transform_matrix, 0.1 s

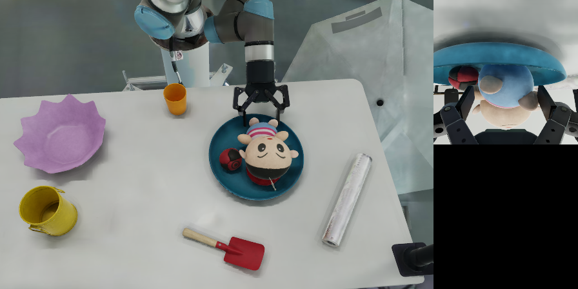R 299 385 58, 71 37 -60, -46 89 1, 88. Camera 792 470 887, -42 -18 -89, -41 91 1
matrix: -0.536 -0.460 0.708 0.299 -0.272 0.888 0.370 0.385 -0.799 0.006 -0.602 0.058; gripper: 0.088

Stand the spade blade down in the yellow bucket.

matrix: -0.536 -0.460 0.708 0.287 -0.272 0.888 0.371 0.379 -0.799 0.006 -0.601 0.075
